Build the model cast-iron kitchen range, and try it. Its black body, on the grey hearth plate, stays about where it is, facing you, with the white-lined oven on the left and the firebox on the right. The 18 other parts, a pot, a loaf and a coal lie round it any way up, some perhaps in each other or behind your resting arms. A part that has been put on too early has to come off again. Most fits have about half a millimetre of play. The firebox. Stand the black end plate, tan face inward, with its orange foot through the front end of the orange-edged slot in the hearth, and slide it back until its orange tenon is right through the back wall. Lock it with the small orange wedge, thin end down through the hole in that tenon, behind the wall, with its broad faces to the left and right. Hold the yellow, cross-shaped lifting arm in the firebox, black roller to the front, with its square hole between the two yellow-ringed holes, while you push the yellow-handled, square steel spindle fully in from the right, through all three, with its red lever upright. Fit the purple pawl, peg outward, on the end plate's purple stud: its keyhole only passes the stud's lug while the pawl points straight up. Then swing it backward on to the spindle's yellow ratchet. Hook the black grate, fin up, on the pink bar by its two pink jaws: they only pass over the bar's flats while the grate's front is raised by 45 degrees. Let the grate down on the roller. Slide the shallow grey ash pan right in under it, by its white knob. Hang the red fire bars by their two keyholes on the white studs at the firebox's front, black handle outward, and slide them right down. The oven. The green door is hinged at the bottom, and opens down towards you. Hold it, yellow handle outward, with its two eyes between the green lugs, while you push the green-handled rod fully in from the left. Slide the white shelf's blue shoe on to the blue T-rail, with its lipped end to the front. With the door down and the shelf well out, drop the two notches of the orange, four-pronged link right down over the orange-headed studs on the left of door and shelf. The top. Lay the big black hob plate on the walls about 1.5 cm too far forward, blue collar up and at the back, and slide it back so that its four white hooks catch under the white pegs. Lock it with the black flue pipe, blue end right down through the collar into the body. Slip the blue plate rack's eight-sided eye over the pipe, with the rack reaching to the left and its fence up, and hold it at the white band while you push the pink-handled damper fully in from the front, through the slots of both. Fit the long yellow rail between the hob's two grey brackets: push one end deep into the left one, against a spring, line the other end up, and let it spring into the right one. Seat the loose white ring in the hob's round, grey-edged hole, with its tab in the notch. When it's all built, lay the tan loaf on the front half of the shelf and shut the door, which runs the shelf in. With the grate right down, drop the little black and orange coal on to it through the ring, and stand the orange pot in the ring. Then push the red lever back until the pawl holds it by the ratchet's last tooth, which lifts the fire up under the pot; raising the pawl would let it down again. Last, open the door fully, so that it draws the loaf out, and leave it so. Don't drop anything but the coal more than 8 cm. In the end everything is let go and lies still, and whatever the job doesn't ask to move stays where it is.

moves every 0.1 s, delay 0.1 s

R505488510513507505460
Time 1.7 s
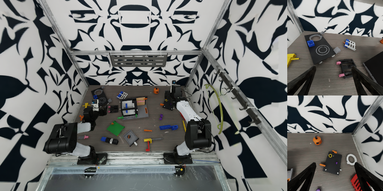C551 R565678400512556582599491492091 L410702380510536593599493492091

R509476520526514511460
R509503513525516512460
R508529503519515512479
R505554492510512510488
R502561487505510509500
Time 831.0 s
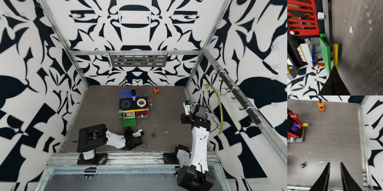C551 R576680344493578563600503509024 L473720340490545589499589455000

L502482503496503503500
L503474505497502501500
L506469509498502498500
L507467512499502498500
L507468514499502497500
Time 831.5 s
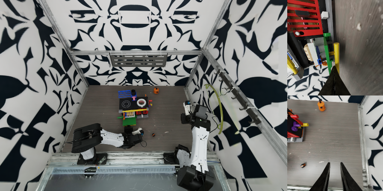C551 R576680344493578563600503509024 L472714342490546588495588453000

L509468516499503497500
L509470518499503496500
L509470520499503496500
L509472522499503495500
L510472524500504495500
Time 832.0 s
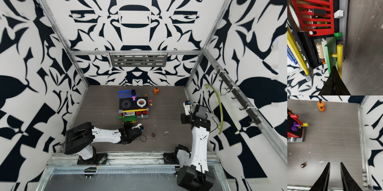C551 R576680344493578563600503509024 L472706347489547588495588453000

L510474524500503494500
L510476522501503494500
L510478520501503493500
L511481514501503493500
L511482514501503493500
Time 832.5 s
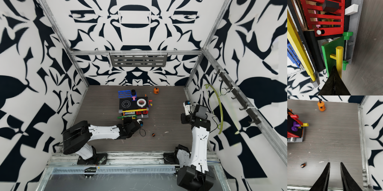C551 R576680344493578563600503509024 L471702354488547588496588452000

L510484514501503494500
L509484515501503494500
L508484516501503495500
L508485516501503495500
L508487514500503496500
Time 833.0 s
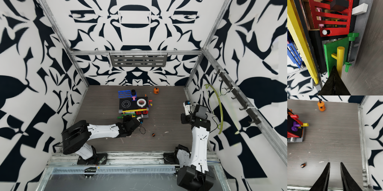C551 R576680344493578563600503509024 L470700357488546588498588453000

L508489511500504496500
L509491507500504497500
L509491506500504496500
L509492505500504496500
L509492505500503496500
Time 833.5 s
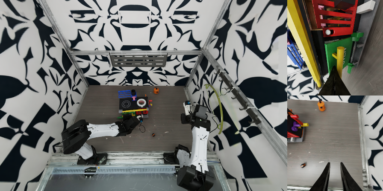C551 R576680344493578563600503509025 L470699359488546588498589454000

L509492504500503496500
L509493503500503496500
L506494502500502496500
L503494501501500497500
L501495501
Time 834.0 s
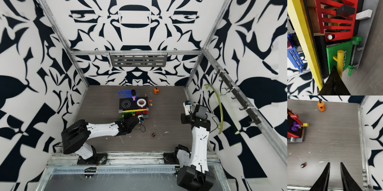C551 R576680344493578563600503509025 L472698360493548588498588452000

L500496501
L498498500
L498499500
L498499500
hold
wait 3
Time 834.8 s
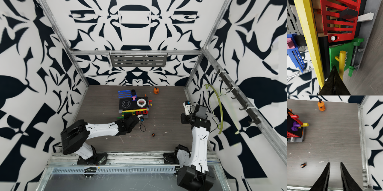C551 R576680344493578563600503509025 L473697360493547588500588453000

hold
L500500502
L501500505500501500500
L502499506
L502499508
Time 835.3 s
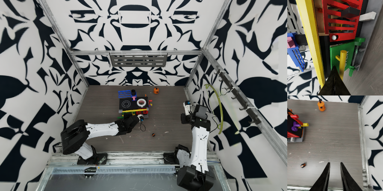C551 R576680344493578563600503509025 L472697361492546588501589454000

L502500508
L502502509499503502500
L502504509499503502500
L502505509498503502500
L502504510
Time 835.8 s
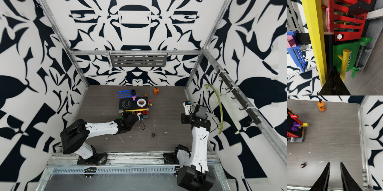C551 R576680344493578563600503509025 L471696363492546589501589454000

L500500500500500500500
L500500500
hold
hold
L501499502500501500500
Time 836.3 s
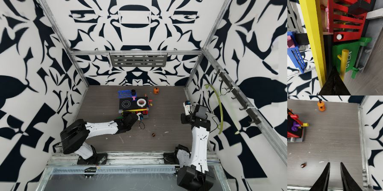C551 R576680344493578563600503509025 L471696364492546588501589453000

L502499504
L501499506
L500499507
L500499509
L499499510500500501500
L499499510
L499498509
L500498509
L500498509
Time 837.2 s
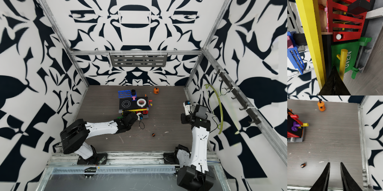C551 R576680344493578563600503509025 L471696364493547588501588453000

L499498509
L499498509
L500497508
L501496508
L501496508
L501495507
L501495507
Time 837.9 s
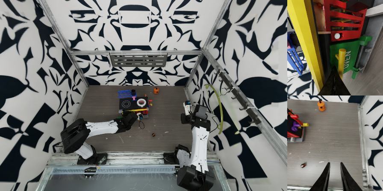C551 R576680344493578563600503509025 L471697365492548587499588452000

L501495507
R491499497496487494521 L496494492501497500500
R482498494492475489521 L490493478500494502500
R472499496491463485511 L495486472500496501500
R466500499492457484500 L503480468501500500500
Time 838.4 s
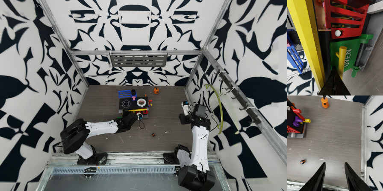C551 R573680343489580558598498521045 L469696363489548587500588452000

R462507498493454485500 L505484473
R461511497493453485500 L501491479499501500500
R460512495495452486500 L497494485
R460514494496452486500 L495494486498500500500
R461517491497452487500 L493494488498500500500
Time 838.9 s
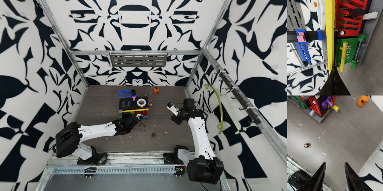C551 R557684344474589538568490572045 L471690357491546588503589454000

R462519490497452488500 L492494489497500500500
R463522488497451489500 L492496490496500500500
R463525486497451490500 L492497491496500500500
R463529484498451491500 L492499491495500500500
R463532482498452492500 L490500492495500500500
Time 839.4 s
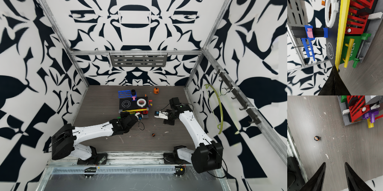C551 R540693341469594515512489599045 L469684356491546588506589455000

R466539480497457493500 L489501493494500500500
R469542479497463494500 L489502493493500500500
R481541475494473495500 L489503493492501499500
R490538473491481494500 L489504492491501499500
R498525480493489496500 L487505492490501498500
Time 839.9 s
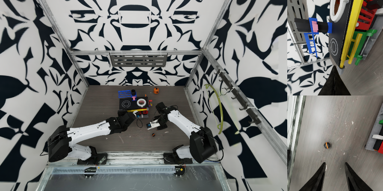C551 R527708333474596494464496593045 L464681357488547587510588454000

R500514488496494497500 L486505491489501498500
R501505493498497499500 L482508489485502497500
R501503494499497499500 L479510486481502496500
R501503493498497498500 L471512481475501491500
R502503492497498498500 L465513477470500487500
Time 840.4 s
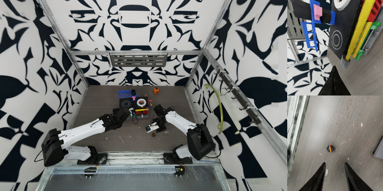C551 R526712330476596490459499591045 L456678358488556582517583446000

R502502493498498498500 L453509473468495479500
R503502494497499498500 L447504469468491472500
R503502494 L448502464471487466500
R502501496 L455502460474485461500
R501501497 L466505460479483459500
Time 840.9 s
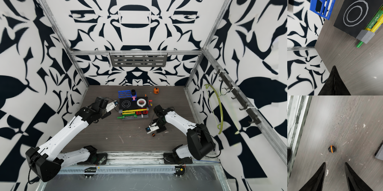C551 R527713329477597488457501590045 L430672356493575566552559438000

L474506463483481457500
L479506471490479457500
L480504478496476458500
L480507485501477464500
L479512490504478470500
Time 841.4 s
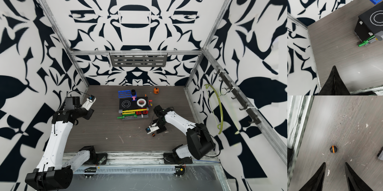C551 R527713328478597487457502590045 L407668348503578563591524467000

L487529487499484477500
L494540485496488482500
L506533489495496486500
L512522494497501489500
L515511499499504491500
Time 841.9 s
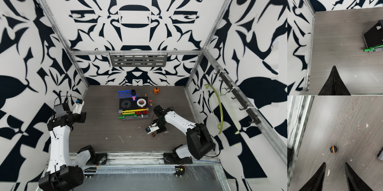C551 R527713328478597487457502590045 L396675343499577564599507492000

L516510499499504492500
L516511497498504492500
L516512497498504492500
L514510497498504493500
L511507497498503495500
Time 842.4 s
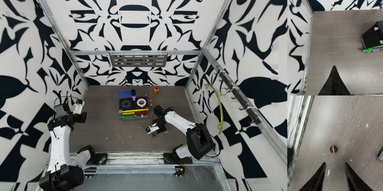C551 R527713328478597487457502590045 L397677344503577564600503491000

L507503498499502497500
L504503498
L503503497
L501502498
L501501498
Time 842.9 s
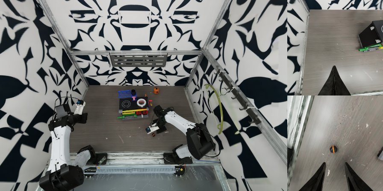C551 R527713328478597487457502590045 L399678343507577564599499490000

hold
hold
hold
hold
R496509501502501501500
R491518502504502502500
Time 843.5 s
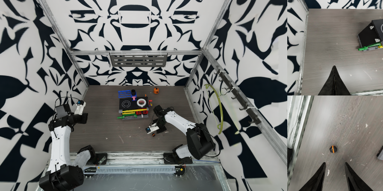C551 R527713329478597487457502590045 L399678343508577563599499489000

R491526498503502502500
R494528494501502501500
R496524495
R497516498501502501500
R498514499
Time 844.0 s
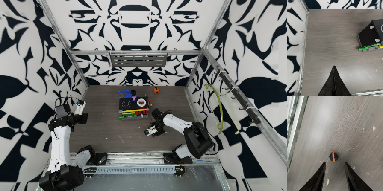C551 R524720327477597488457501590045 L399678343508577563599499489000

R498513498500501500500
R499514496
R500514495
R501514496
R501514496499501499500
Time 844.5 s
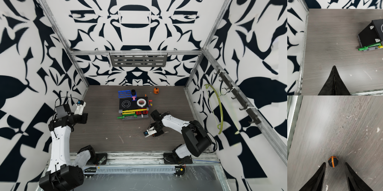C551 R523724326477597488457500590045 L399678343508577563599499489000

R500512496
R501510496
R502507497
R503506497
R503505497
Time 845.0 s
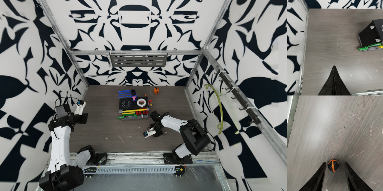C551 R523726326477597488456501590045 L399678343507577563599499489000

R503505497
R502504497
R501503499
hold
hold
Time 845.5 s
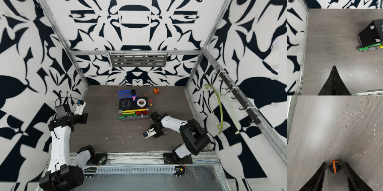C551 R523727325478597488457501590045 L399678343507577563599499489000

hold
R501500499500500500460
R501500499500500500460
R500500499500500500476
R500499500500500500477
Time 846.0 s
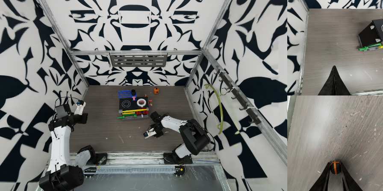C551 R523728325477597488457501590024 L399678343507577563599499489000

R500499500500500500477
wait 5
R506487491495503497490
R512475482490506494490
R508458491491515494490
R501446505494524495490
R494436522498533496490
R491431531500539496490
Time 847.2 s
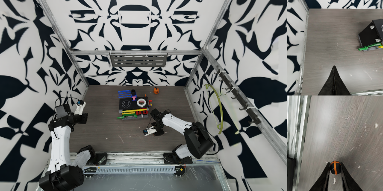C551 R524716325479597486470508595024 L399678343507577563599499489000

R490428536500545496490
R492428539500550496490
R493434541499551497490
R493440543499550498490
R495449541499547499490
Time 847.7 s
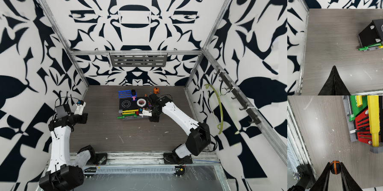C551 R516686343476597504522502597024 L399678343507577563599499489000

R495455540499545500490
R496466536499542500490
R495472534499539500490
R496480531499536500490
R495484530499534500490
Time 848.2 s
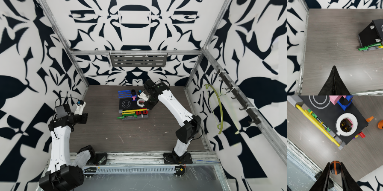C551 R512670358479596517566501575024 L399678343507577563599499489000

R496489529500531500490
R495493528500529500490
R494498526500527500490
R493501525500526500490
R492505523501524500490
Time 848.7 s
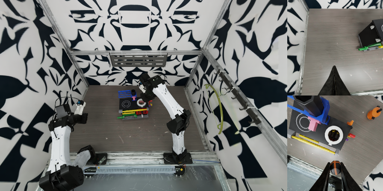C551 R508666369485596522588503547024 L399678343507577563599499489000

R492507520500522499490
R492510516499519499490
R492512516499518499490
R493515513498516498490
R493516512498514498490
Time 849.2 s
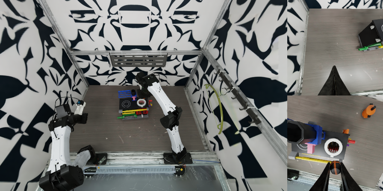C551 R502670378487595528597506525024 L399678343507577563599499489000

R493516510498511498490
R493515509499509498490
R495515505498506497490
R498515501498504497490
R501512498498502496490
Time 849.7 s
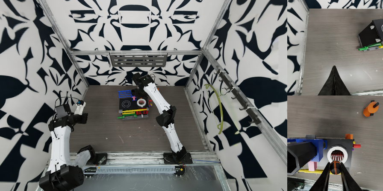C551 R498675383489595529599507514024 L399678343507577563599499489000

R502510499499502497490
R499501504503501499490
R498499506504501500490
R498496507506501502490
R498497507506500502490
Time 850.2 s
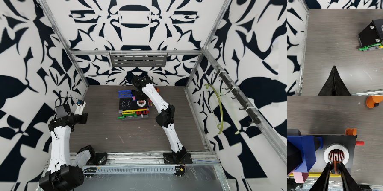C551 R499682381494597522599503512024 L399678343507577563599499489000

R500498504505500501490
R501494503505500501490
R500490504506500502490
R499487505507500502490
R498485507507500503490
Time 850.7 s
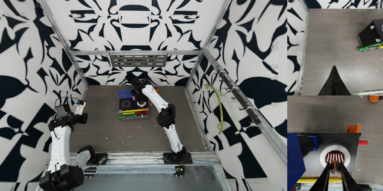C551 R500687379496598519599501512024 L399678343507577563599499489000

R498484507507500503490
R498485506507500502490
R498485506507500502490
R499486505506500502490
R499491504504500501490
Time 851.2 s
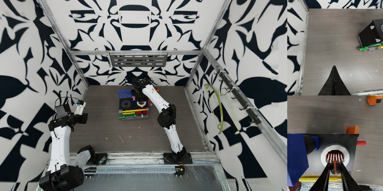C551 R500685380495597523599502512024 L399678343507577563599499489000

R499497502
R499501501
R499502501
R499502501
R499502501
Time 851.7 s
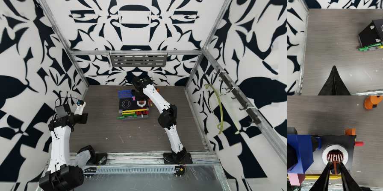C551 R499683381495597525599502512024 L399678343507577563599499489000

R499502501
R499502501
R500502501
R500503501
R500503500
R500503500
R500503500
R500503500
R500503500
R500503500
R500503500
R500502500
hold
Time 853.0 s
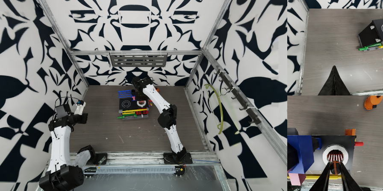C551 R499683381495597525599502512024 L399678343507577563599499489000

hold
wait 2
R498504504502500502490
R496509508505500503490
R497514506504500502490
R499507503504500503490
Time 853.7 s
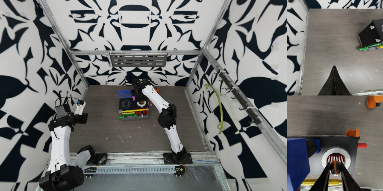C551 R499688381496597524599501512024 L399678343507577563599499489000

R500494503506500504490
R500487502507500504490
R501487500506500504490
R502490499504500503490
R502493498503500502490
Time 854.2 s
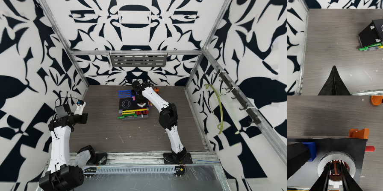C551 R499693382495597525599502512025 L399678343507577563599499489000

R503495497503500502490
R503496496502500502490
R502495496
R501493496
R502494495
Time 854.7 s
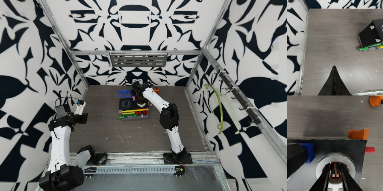C551 R499693382495596528599502512025 L399678343507577563599499489000

R502494495
R502494495
R501494495
R501494496
R501495498
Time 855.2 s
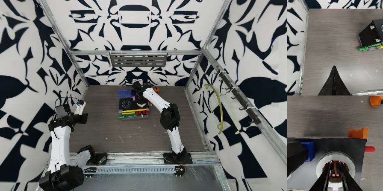C551 R499693382494596528599503512025 L399678343507577563599499489000

R501496499
R501498500
hold
R501499500501500499514
R501499501501500500507
R501499501501500500506
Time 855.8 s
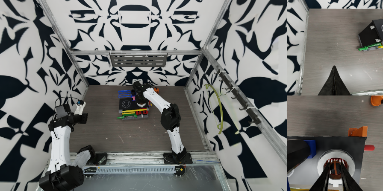C551 R499692381492596528599504512029 L399678343507577563599499489000

R501502499
R500504499
R500503500
R500502501
R500502501
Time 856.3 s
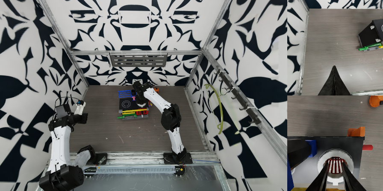C551 R499691381492595529599504512032 L399678343507577563599499489000

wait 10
R508493487495500496500
R516485473490501493500
R508469480495497496500
R498457490501493501500
R493453523512491508500
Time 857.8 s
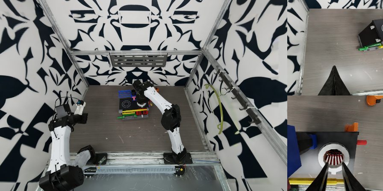C551 R501685378494596526599503513032 L399678343507577563599499489000

R491454552521490514500
R507473569523493512500
R522489580523495510500
R530503575520497506500
R530507568519496505500
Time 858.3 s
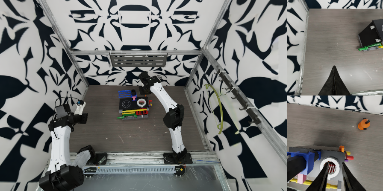C551 R506675396482588544598510519032 L399678343507577563599499489000

R524502564522494504500
R520497565525493504500
R525500564527493503500
R533504565527495502500
R539519556522497500500
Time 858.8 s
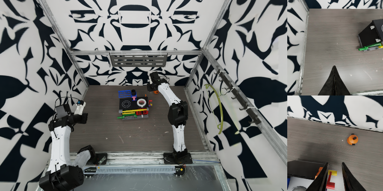C551 R521684417480579558597508523032 L399678343507577563599499489000

R541524550519499499500
R531531541514499499500
R523539535510499499500
R513538528507498499500
R508533524506498500500
